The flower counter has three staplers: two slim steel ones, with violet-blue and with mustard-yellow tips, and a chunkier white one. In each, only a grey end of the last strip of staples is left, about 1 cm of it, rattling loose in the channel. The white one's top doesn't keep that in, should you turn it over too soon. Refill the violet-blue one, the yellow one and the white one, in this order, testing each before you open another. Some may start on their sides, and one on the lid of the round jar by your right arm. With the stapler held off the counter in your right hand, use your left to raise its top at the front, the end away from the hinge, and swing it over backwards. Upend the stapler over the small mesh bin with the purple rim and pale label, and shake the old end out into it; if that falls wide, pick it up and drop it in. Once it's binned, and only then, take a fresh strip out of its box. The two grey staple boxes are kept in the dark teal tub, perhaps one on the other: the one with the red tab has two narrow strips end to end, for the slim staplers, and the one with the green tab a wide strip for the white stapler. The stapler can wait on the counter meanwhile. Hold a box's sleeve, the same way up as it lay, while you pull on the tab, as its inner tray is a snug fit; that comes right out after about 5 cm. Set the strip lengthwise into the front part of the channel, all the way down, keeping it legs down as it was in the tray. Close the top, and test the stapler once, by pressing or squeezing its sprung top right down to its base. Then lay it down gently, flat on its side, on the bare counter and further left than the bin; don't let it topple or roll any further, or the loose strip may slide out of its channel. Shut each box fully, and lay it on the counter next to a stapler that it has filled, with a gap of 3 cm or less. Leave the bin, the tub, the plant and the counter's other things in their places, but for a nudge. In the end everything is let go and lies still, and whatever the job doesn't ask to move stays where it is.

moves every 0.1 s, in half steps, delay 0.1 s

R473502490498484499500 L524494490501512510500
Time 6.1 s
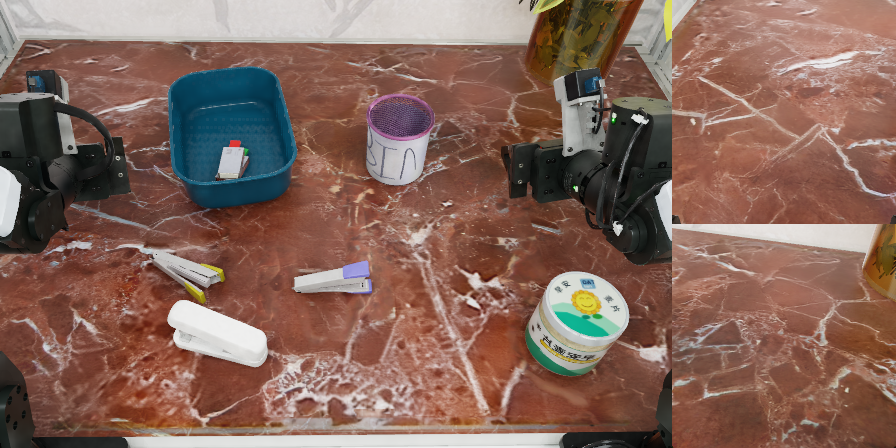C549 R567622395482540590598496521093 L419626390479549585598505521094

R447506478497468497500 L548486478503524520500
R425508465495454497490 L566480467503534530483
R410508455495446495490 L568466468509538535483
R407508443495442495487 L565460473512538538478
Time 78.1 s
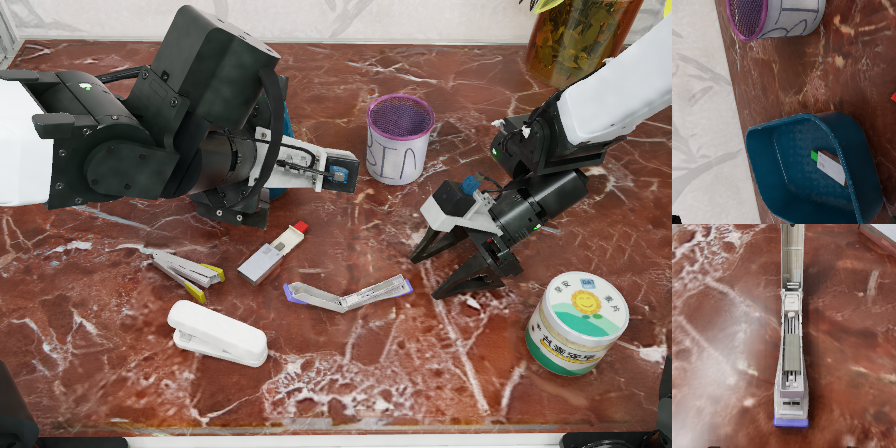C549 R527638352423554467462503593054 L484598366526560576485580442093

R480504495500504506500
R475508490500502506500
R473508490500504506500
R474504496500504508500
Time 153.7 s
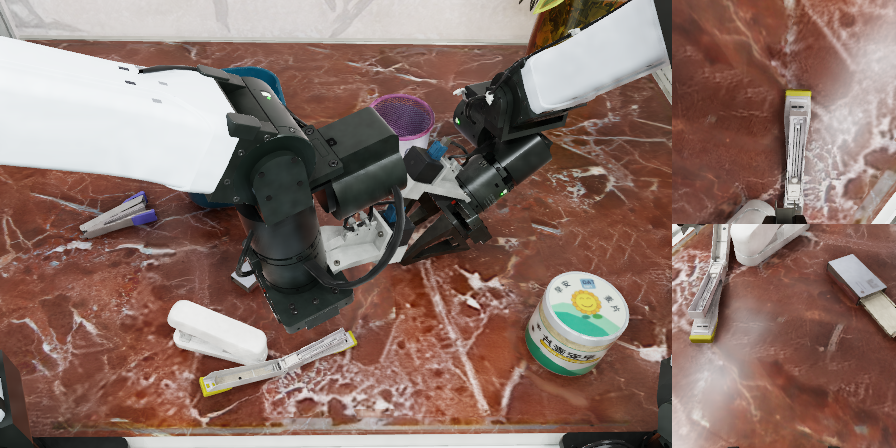C549 R518631357424552461455501589038 L496625330513599508547501411007

L515532494500504498500
L513532495
L511532493500504498500
L509532494
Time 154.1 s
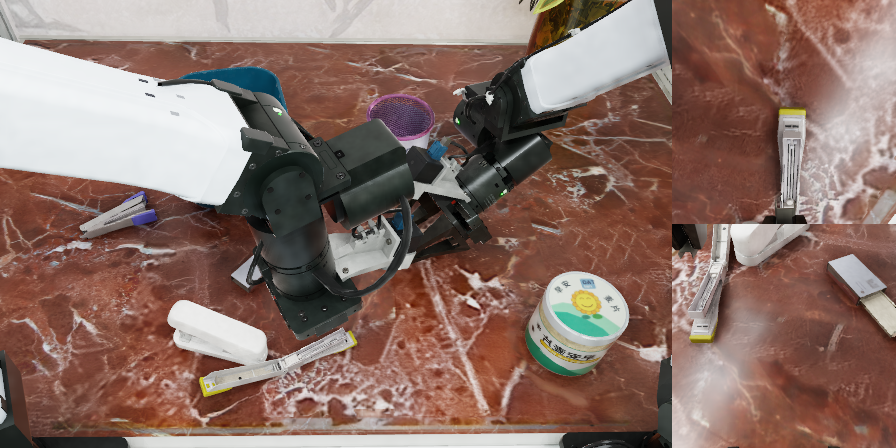C549 R518631357424552461455501589038 L498627330515599509546501411007

L505528495
L503522495
L501518496
L499518494
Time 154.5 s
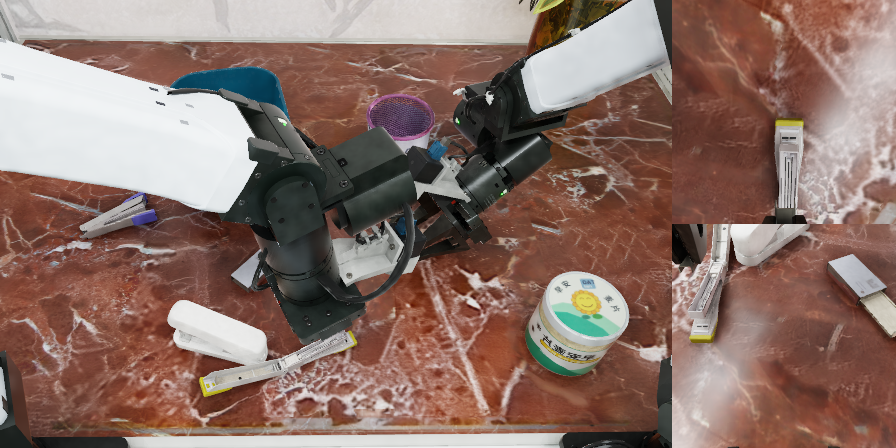C549 R518631357424552461455501589038 L499629330516598509545501411007

L496518493
L496518493
L496516493
L501508496
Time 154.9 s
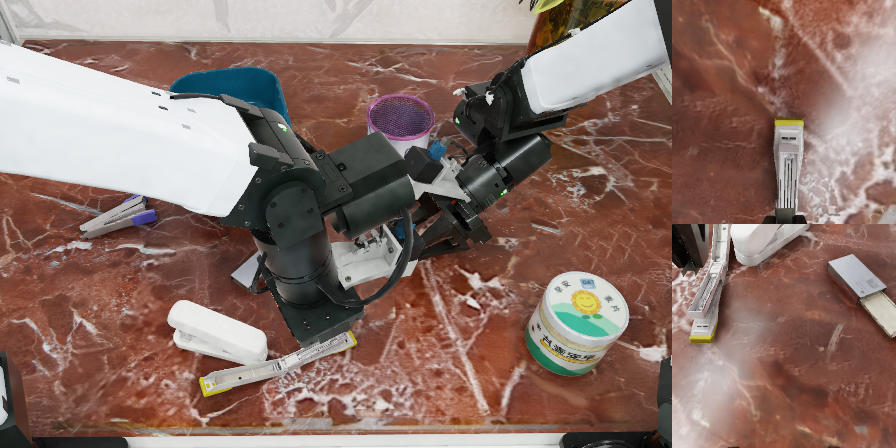C549 R518631357424552461455501589038 L499630329515598509545501411007

L501502498
hold
hold
hold
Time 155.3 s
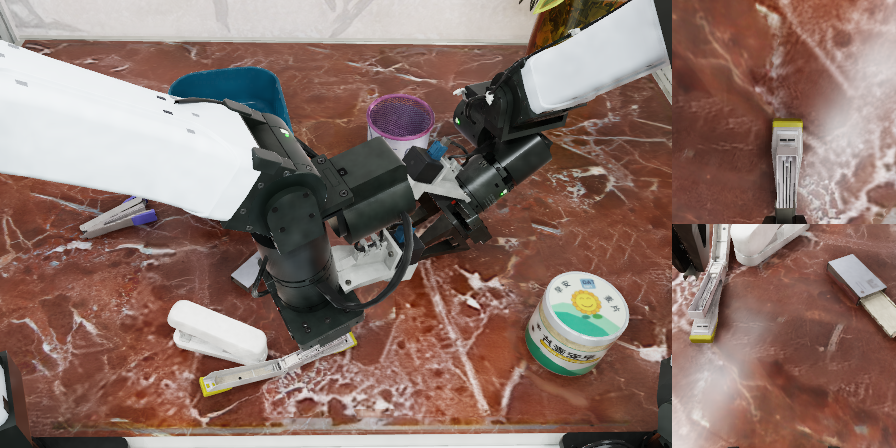C549 R518631357424552461455501589038 L499631329515599509545501411007

hold
L500508502498502500500
L501514504498504500500
L501520506
L502520508
L502516510
L502510510
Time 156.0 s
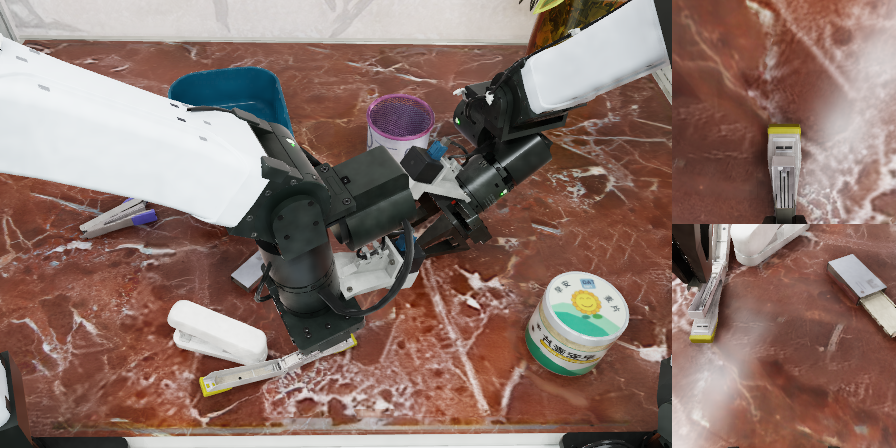C549 R518631357424552461455501589038 L499634329514599508543501410007

L500506508
L499502504
L500502500
L500502498
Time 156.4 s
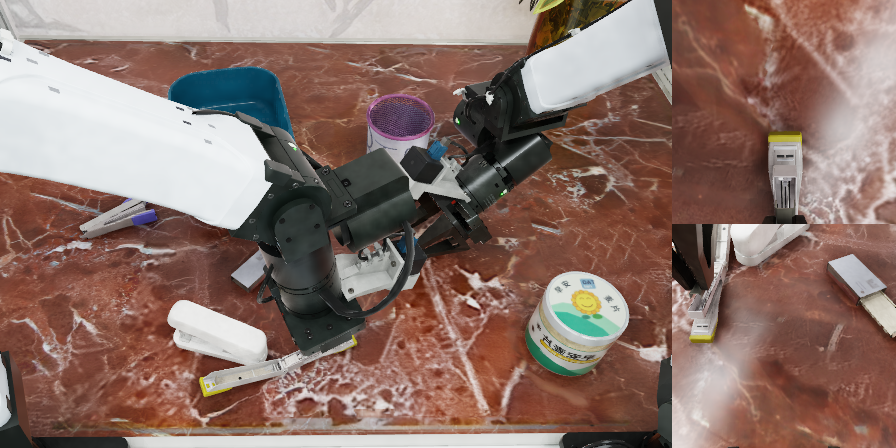C549 R518631357424552461455501589038 L500634330515599508542501409007

L501500498
L501500498
hold
hold
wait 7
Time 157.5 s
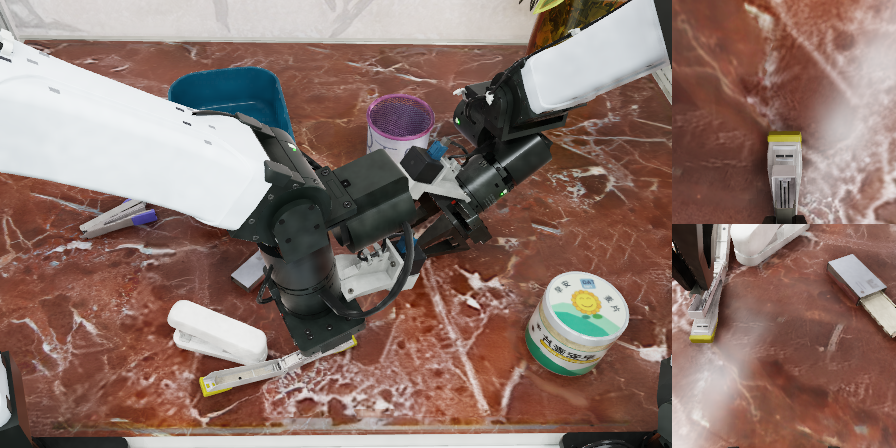C549 R518631357424552461455501589038 L500635329515599508543501410007

L502502500
L504506501
L504508501
L504508501
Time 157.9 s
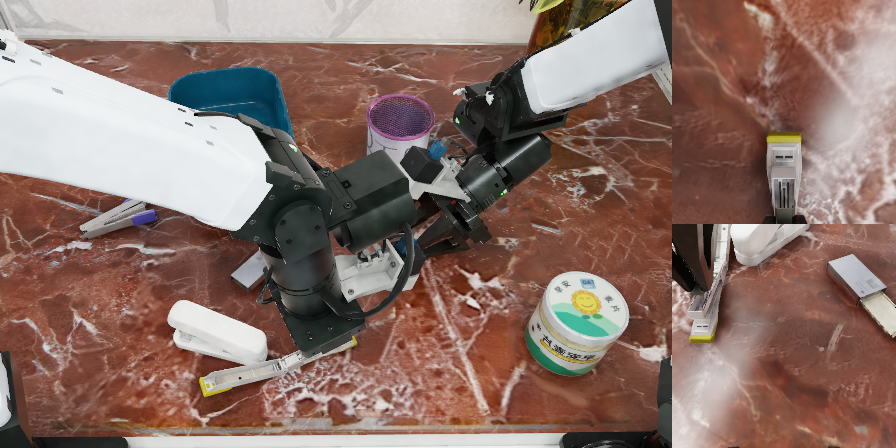C549 R518631357424552461455501589038 L500635329514599507543500410007

L504504501
L502502501
hold
hold
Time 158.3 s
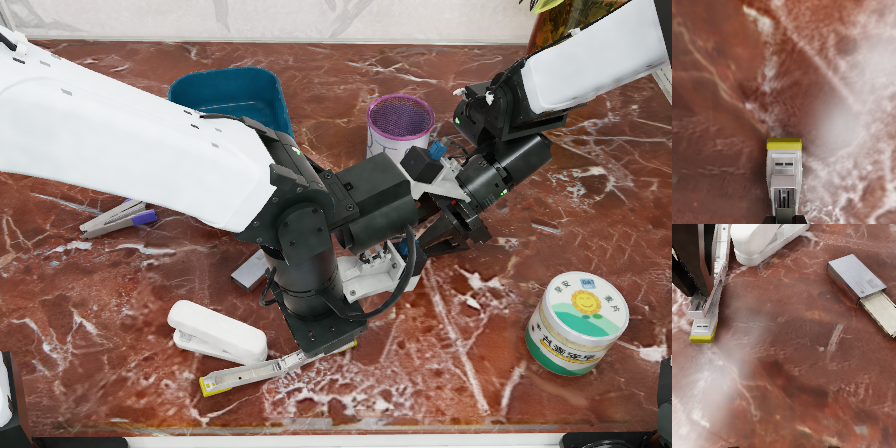C549 R518631357424552461455501589038 L500636330515599507543500410007

hold
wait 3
L500502498500502500514
L500502498500502500507
hold
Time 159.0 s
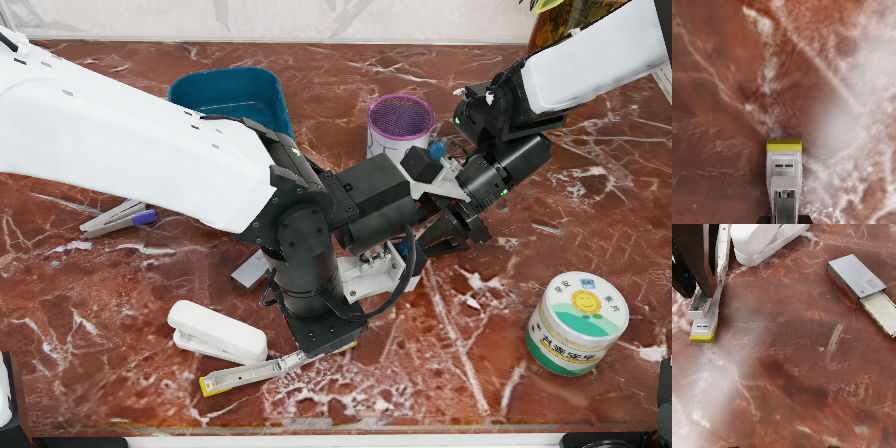C549 R518631357424552461455501589038 L500636330515599508543500410018

hold
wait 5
L498484499
L496470499
L493456498
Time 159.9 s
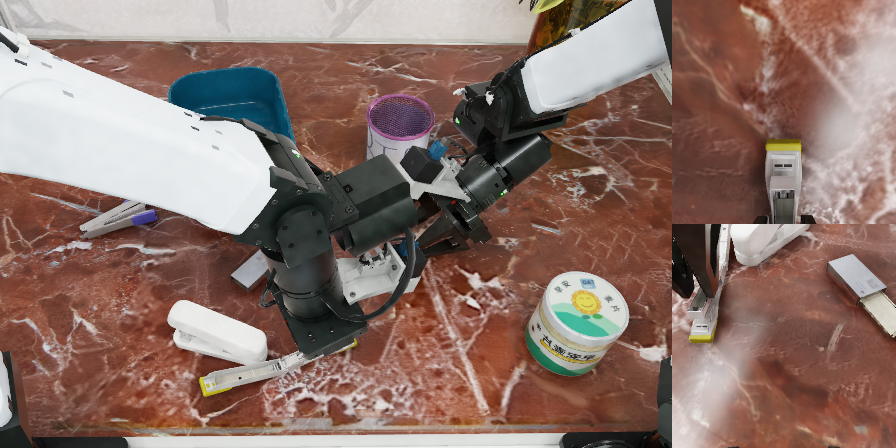C549 R518631357424552461455501589038 L500636329514599507543500410014

L493440498
L500442502
L505452503505500495500
L503468503
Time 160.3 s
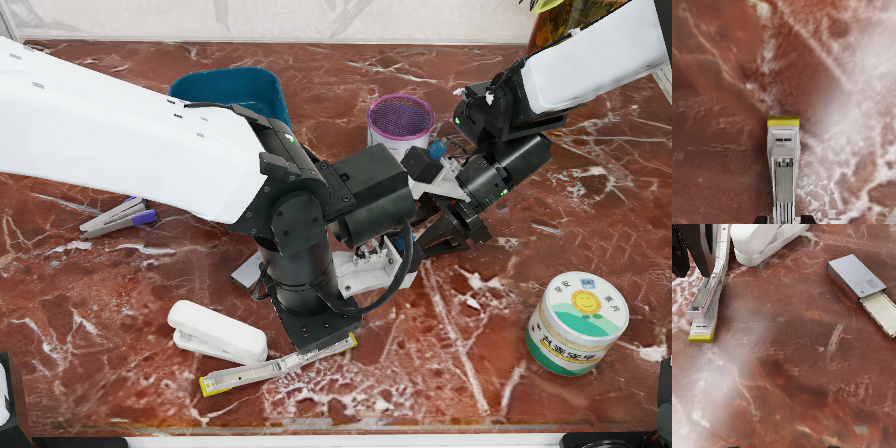C549 R518631357424552461455501589038 L498632329514599507543500410014

L503476503
L504476507
L506476507
L506478507
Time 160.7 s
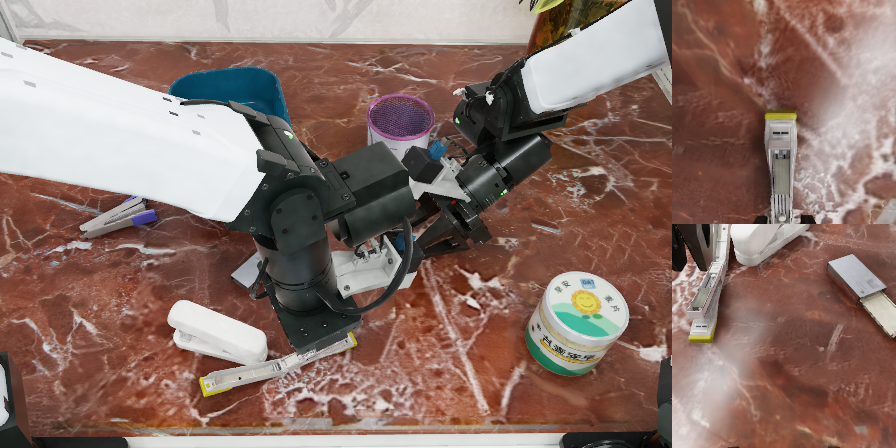C549 R518631357424552461455501589038 L498631328513599506542500409014

L506482507
L503490503
hold
hold
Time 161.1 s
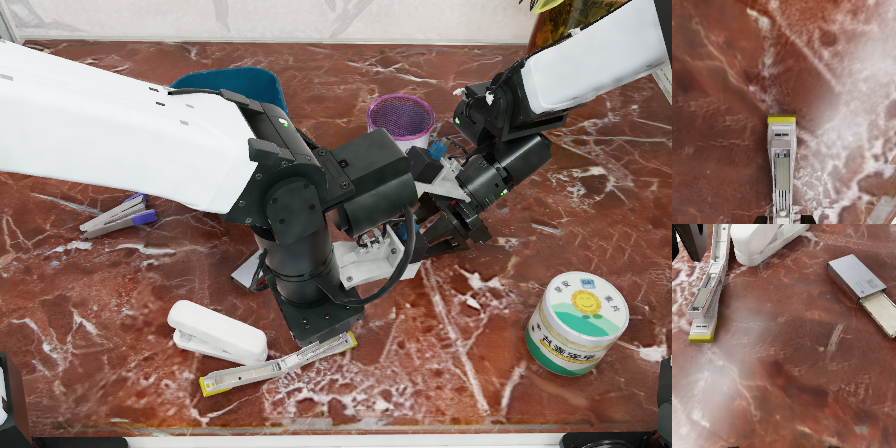C549 R518631357424552461455501589038 L499629329515599507542500409014

hold
hold
L492486500514506505509
L484472496527510508509
L478458493536516512524
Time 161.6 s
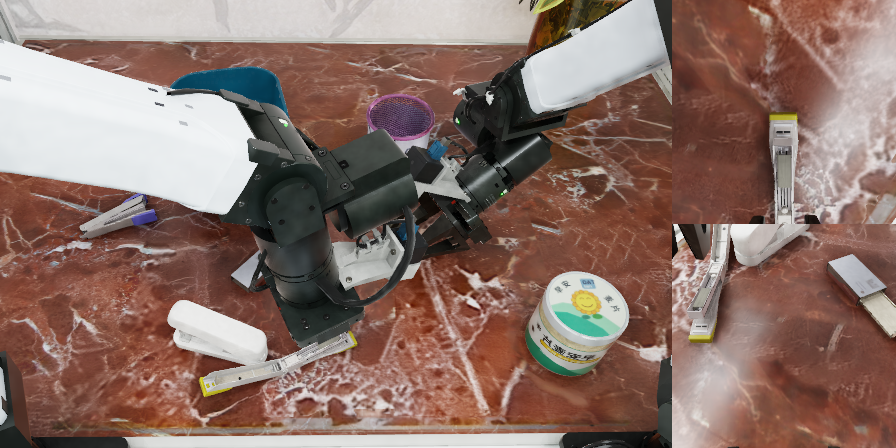C549 R518631357424552461455501589038 L499628328514598510541503409020

L470454495543518514519
L461460502544516518528
L455464503547516521518
R503496470500500500511 L454470505545514522528
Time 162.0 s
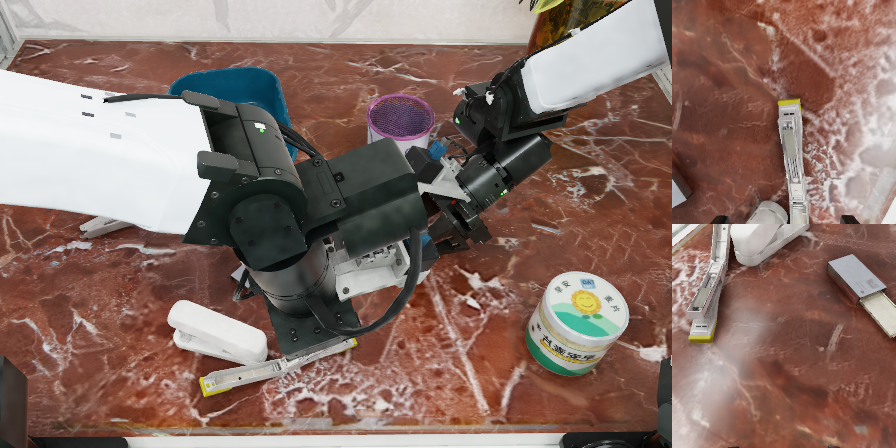C549 R518631357424552461455501589038 L497618326515594530530525408059

R506492441500500500511 L454474505543512522519
R507492430500502500506 L459480508536508520510
R496494427500502500506 L461480508536508520516
R488500427500502502506 L461478508536510520516
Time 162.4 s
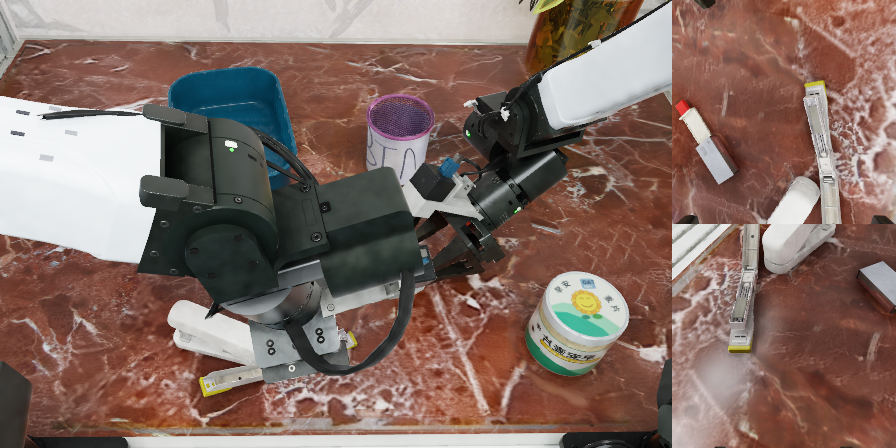C549 R520630348424553461456502590050 L494612325513589544522541411081

R486504436 L463480507533508518509
R487502466 L461474508538510519500
R487500497 L460470506542512520500
R489502507 L465480507535508518500
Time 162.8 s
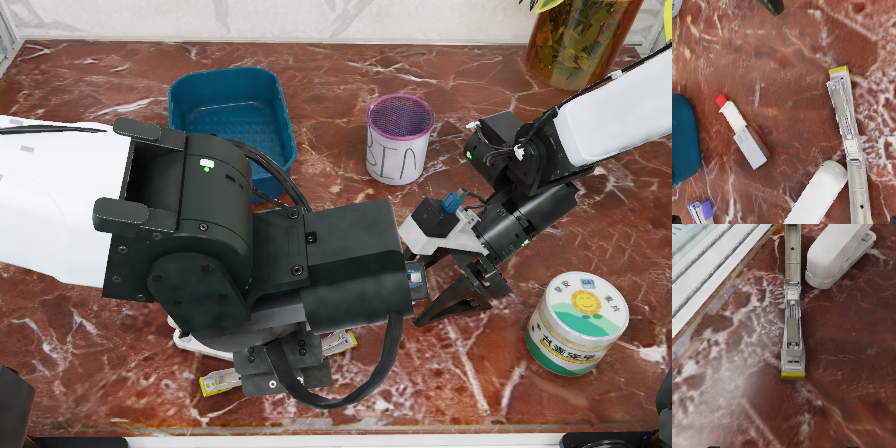C549 R519629338424553462456502590054 L491606324512581558512557419093

R492502502 L465478509535508516500
R496502499 L466478513535506516500
R495502497 L468478510535506516500
R497502497 L475484508526504512500
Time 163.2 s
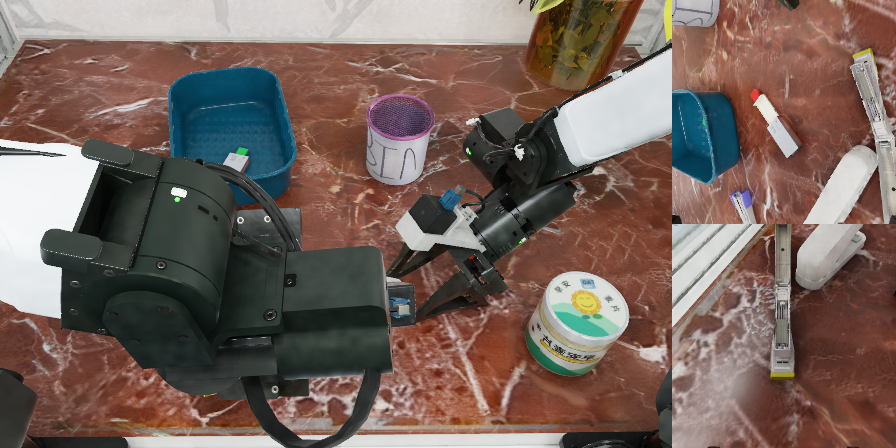C549 R519629339424553463457501590054 L489602323513572568504568427093

R497504495 L476488510523502511500
R499504496 L476490510523500509500
R499504496 L477488508523502509500
R501504498 L477488508523502509500
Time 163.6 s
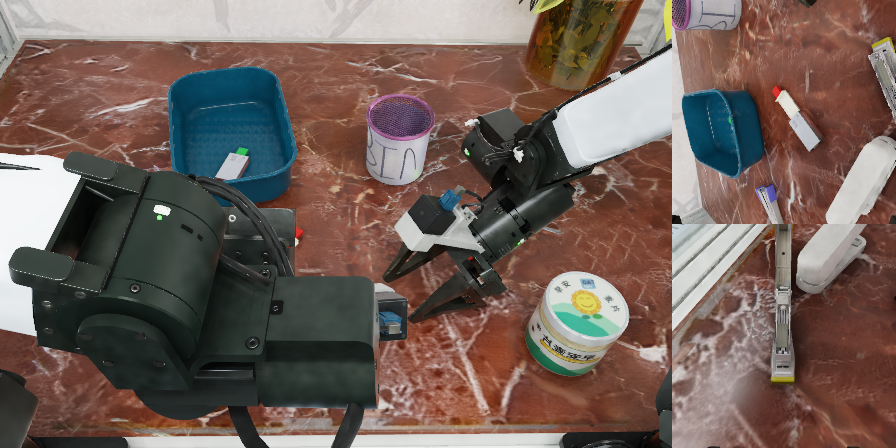C549 R518629339423552462456501590054 L487599323513567573500573432093

R502504500 L477488508523502509500
R502504500 L479488507523502509500
L482494509518500508500
L484500510514498505500
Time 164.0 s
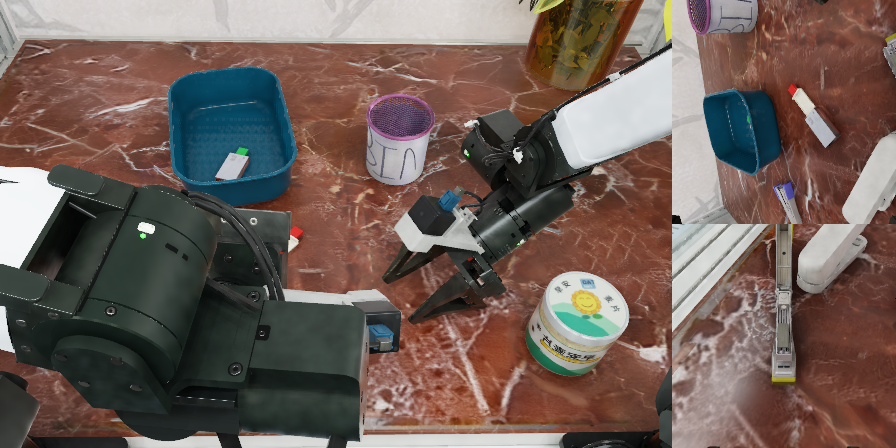C549 R518630338423552462456501590054 L486597323514562577496578438093

L486502512509496504500
L488504509509496504500
L488504509507496504500
L490504509507496502500
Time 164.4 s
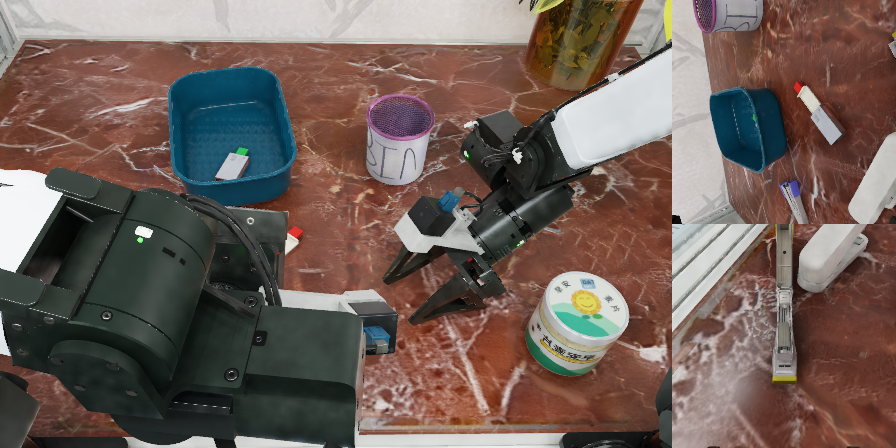C549 R518630338423552462456501590054 L486596323514561578496579439093

L491506506507498502500
L495504505
L497502503
hold
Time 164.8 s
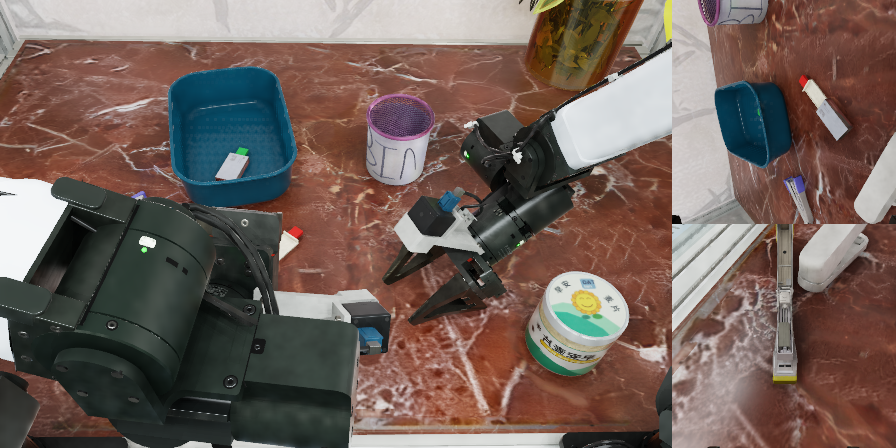C549 R518630338423552462456502590054 L484597324512558580496581442093

hold
hold
hold
R482514494
R466528486
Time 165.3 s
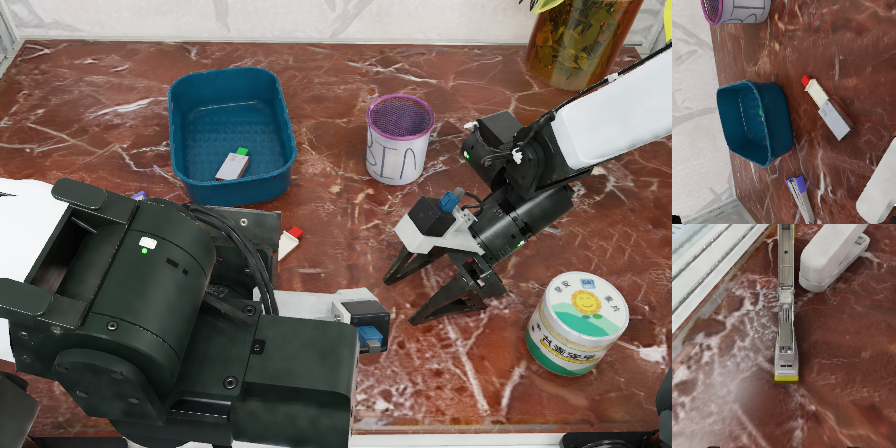C549 R518630338424552462456502590054 L484597324512558580496581442093

R451540479
R445544479
R455532495
R467520506506506500500
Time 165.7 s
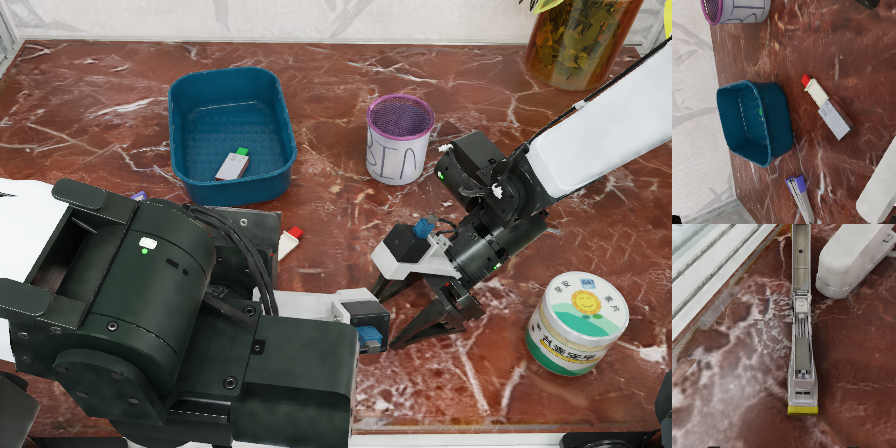C549 R511636333425551458454504588054 L484597324512558580496581442093

R481508515506506500500
R488506511506506499500
R489512505505504497500
R485516500505504497500
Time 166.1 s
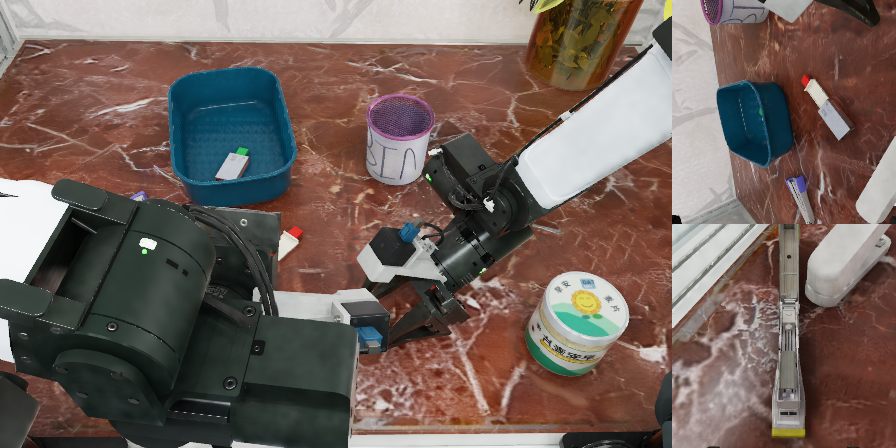C549 R509636334423551460455503589054 L484597324512558580496581442093

R482520494
R480522493
R481520499503504497500
R482516502506504499500
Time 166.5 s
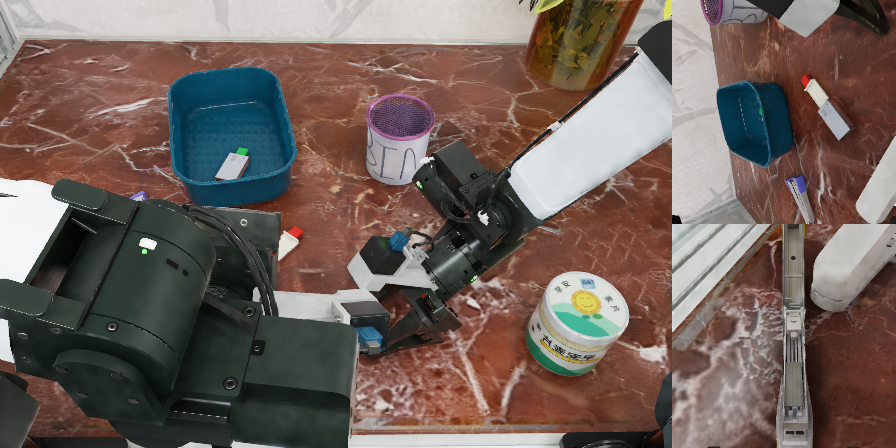C549 R507638332424551459455504589054 L484597324512558580496581442093

R489512505506504499500
R493508506506504499500
R497508505505504497500
R499508504505502497500
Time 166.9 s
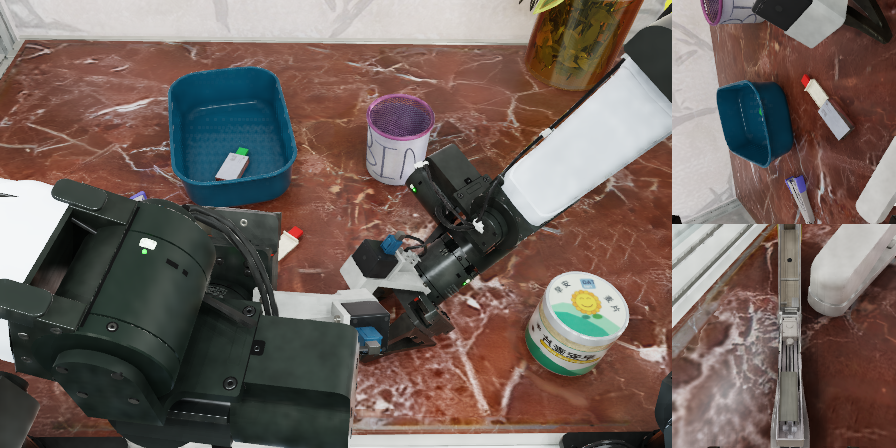C549 R505639332424551460455504589054 L484597324512558580496581442093

R499512502505502497500
R499516502505502497500
R499516502
R499512502
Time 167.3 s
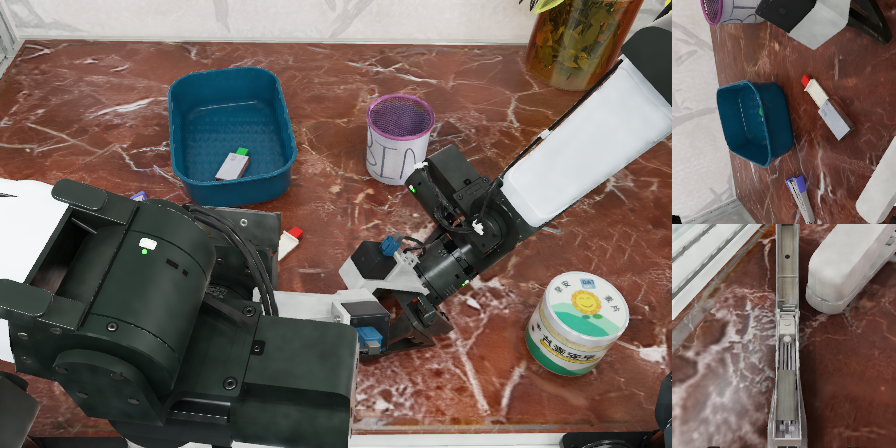C549 R505640332424551460456503590054 L484597324512558580496581442093

R499508502504502499460
R500506502504502499460
R500506500503502497464
R500506500501502498483
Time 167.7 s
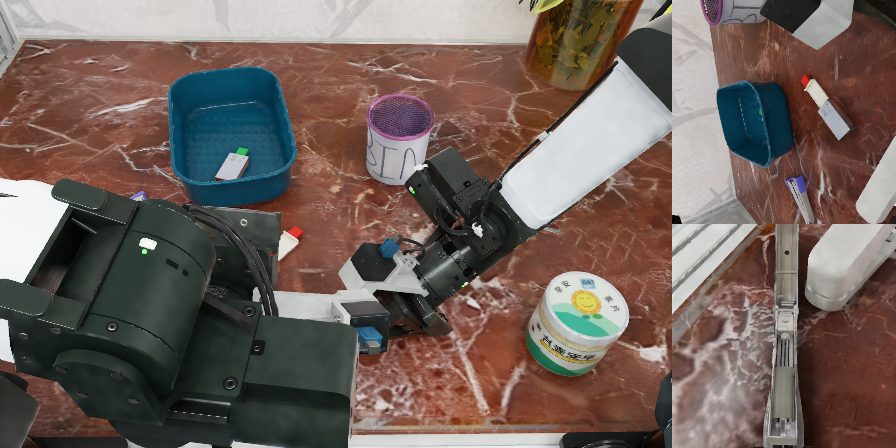C549 R505640332424551461456503590017 L484597324512558580496581442093

R500506500501502498484
R500506502501500498484
R502506501
R502484500
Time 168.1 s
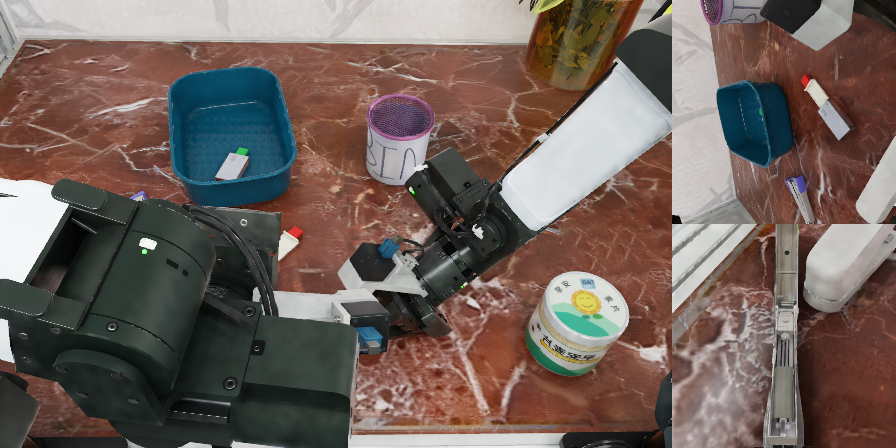C549 R505640332423551461456502590017 L484597324512558580496581442093

R504462499
R518446491487506497490
R531434482473510499490
R537430484459514502490
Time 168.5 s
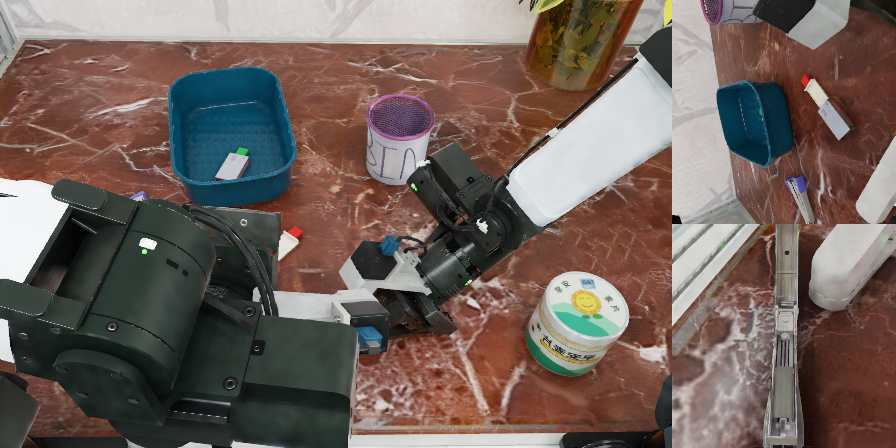C549 R507638331425554462457505590017 L484597324512558580496581442093

R540432488450516504490
R532430496444518508490
R522422505443516510490
R506414523446516514490
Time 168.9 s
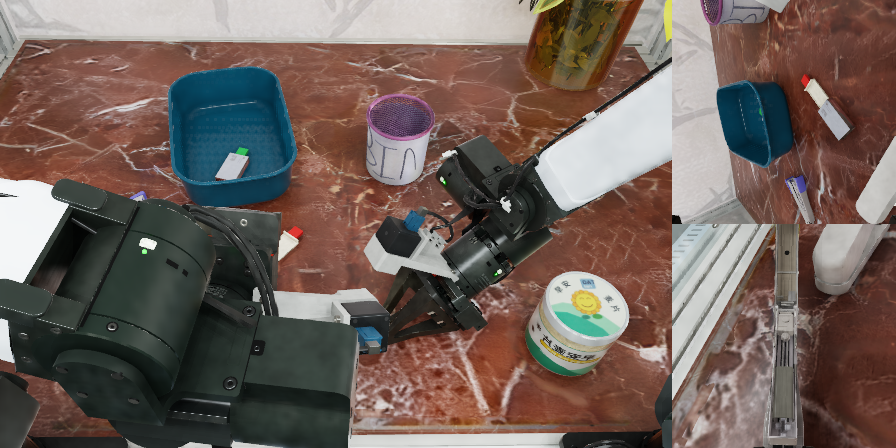C549 R514633330424550459468525591017 L484597324512558580496581442093

R496412532448516515490
R495430522456512513490
R493444512460510512490 L502512500
R490448511466508513490 L500522500
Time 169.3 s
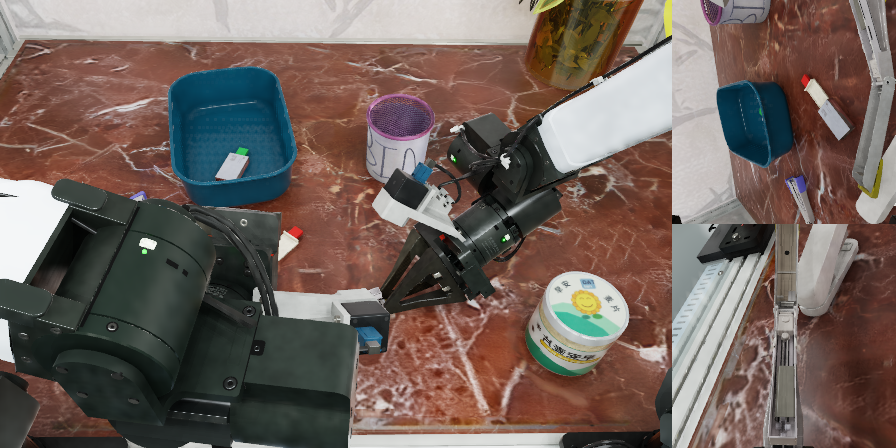C549 R514626335420541456475543587017 L484597324512558580495581442093

R488450517470508514490 L502528500
R487450522475508515490 L504524499
R489452521479508514490 L508520498
R488454519479508514490 L508520500
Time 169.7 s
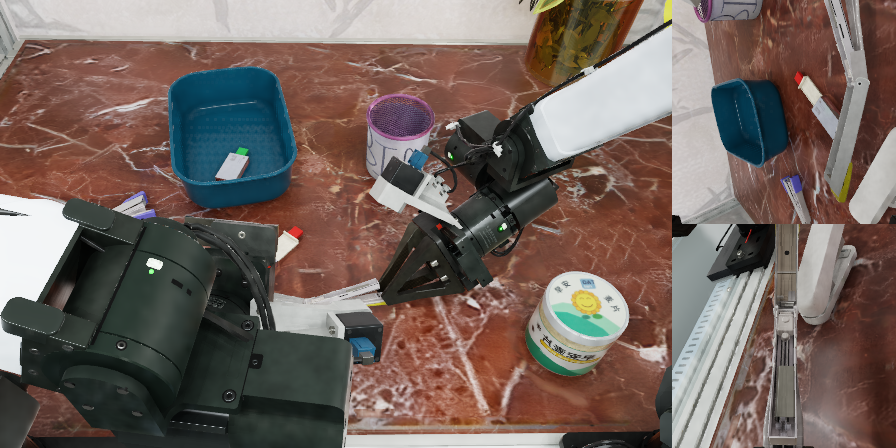C549 R513624337420538454477550583017 L483600324512558581495581442093

R488454519481508515490 L506522500
R489454521481508515490 L506522500
R490456517483508515490 L506516500
R491460515485508514490 L506510500
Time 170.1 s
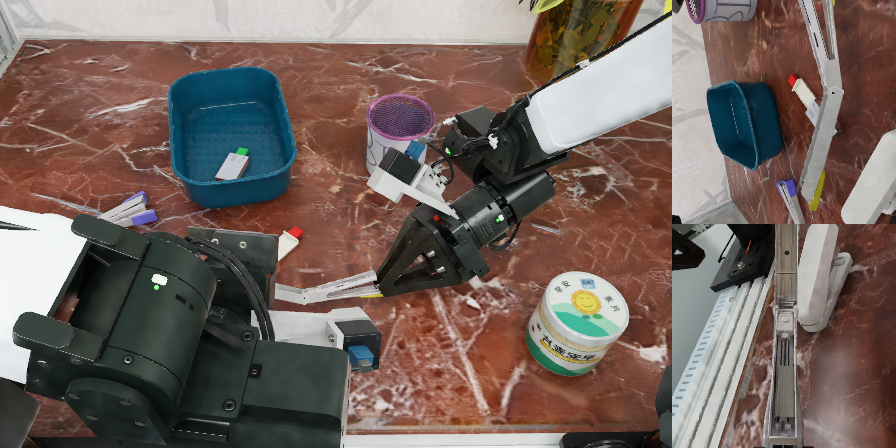C549 R512623339419536454478555581017 L483603324512558580495581442093

R493462512489506515490 L506506499
R495464512491506515490 L504506499
R495464512492504517490 L502506500
R495464512494504516490 L502506500
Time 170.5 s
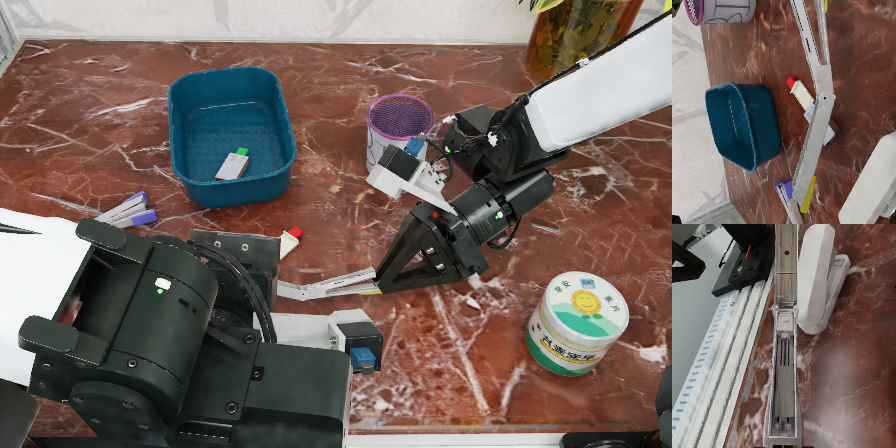C549 R512622339418535454480557580017 L484604324512558580495581442093

R494466510494504516490 L502504500
R493474504497502513490
R496482501498500509490
R498490500
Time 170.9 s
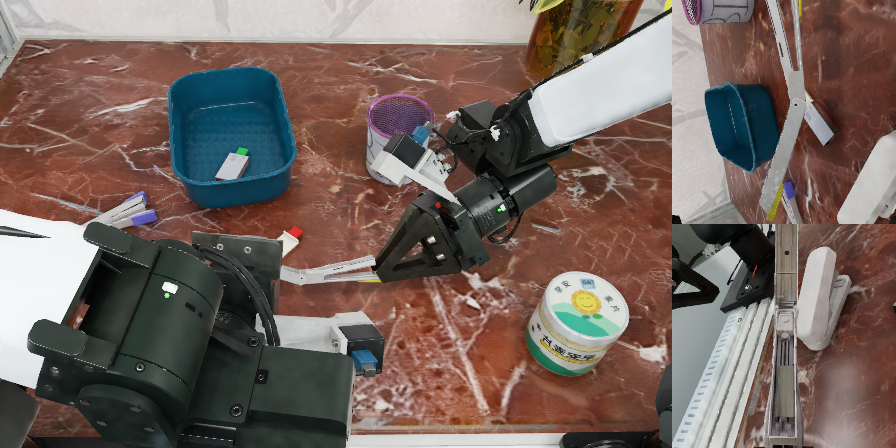C549 R512619340416529455478558578017 L484604324512558580495581442093

R498494500
hold
hold
hold
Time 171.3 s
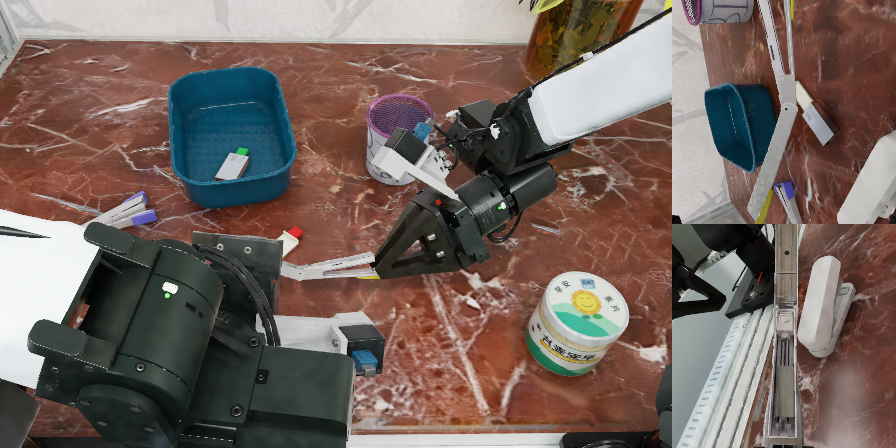C549 R511618340415527455477558578017 L484604324512558580495581442093

hold
L484524496
L468548489498498500500
L453568485
L456572497497496497500
L463572507496496491500
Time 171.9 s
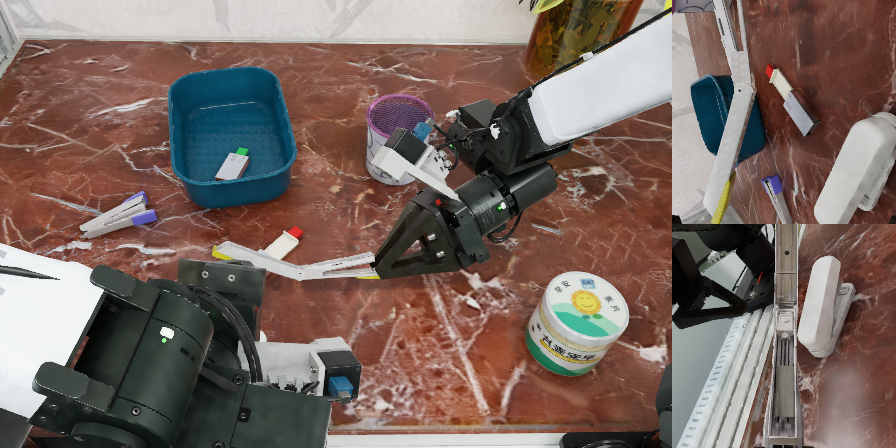C549 R511618340415527455477558578017 L477614323510559580491581442093

L474564513497496488500
L496526534497498486500
L514492554497498488500
L533456566499500490500
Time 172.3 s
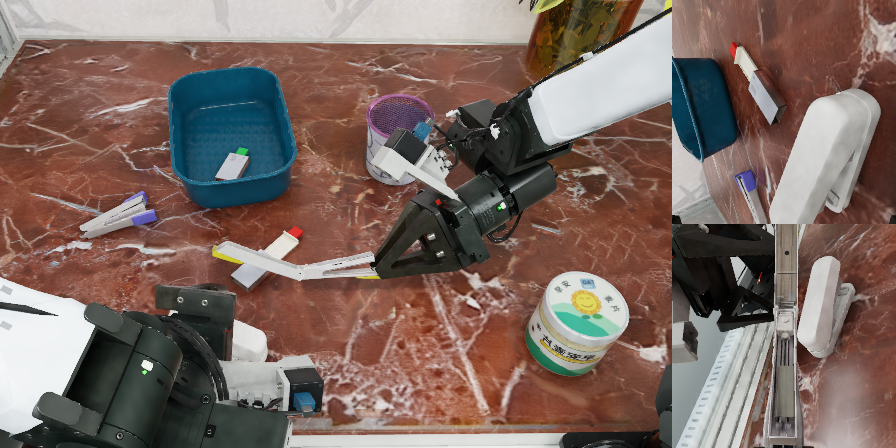C549 R511618340415527455477558578017 L472622326508560580494580440093

L547440563501506496500
L567442553502512501500
L584442549502512500500
L570458534502512500500
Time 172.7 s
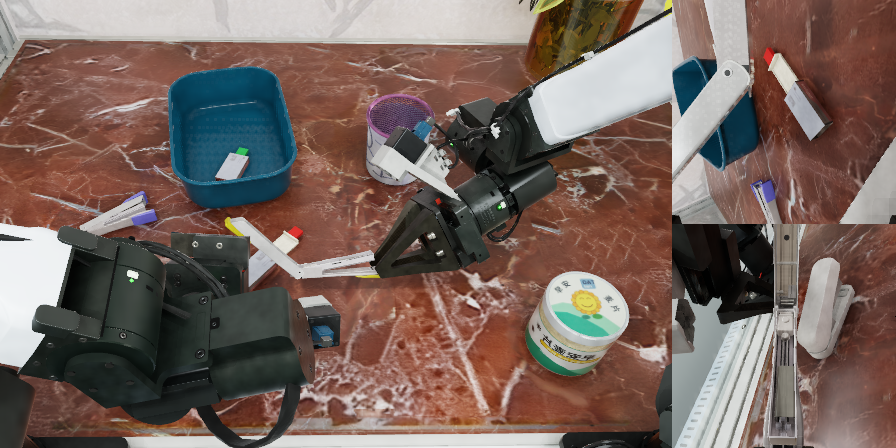C549 R511618340415527455477557578017 L477616335508560579498580440093

L573474529502508500500
L579482526501506498500
L569484522
L568488518502504493500
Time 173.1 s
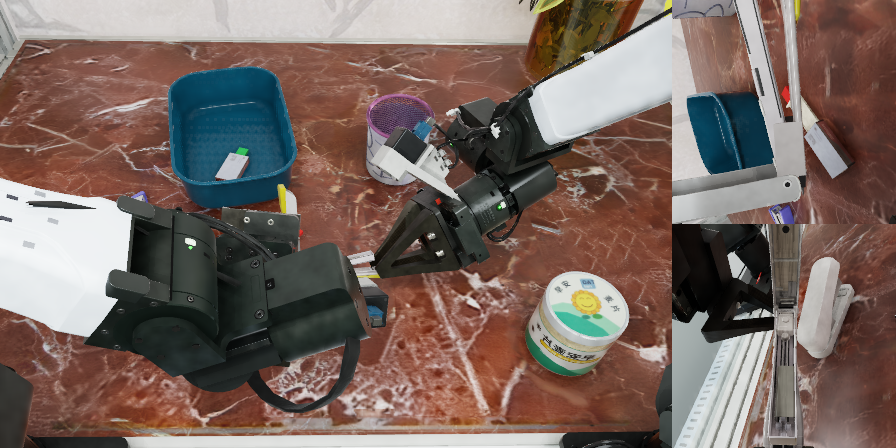C549 R511618340415528455477557579017 L488614339509561579494579440093

L561494512502502491500
L563498511500502494500
L558496508500502494500
L551492508502502491494
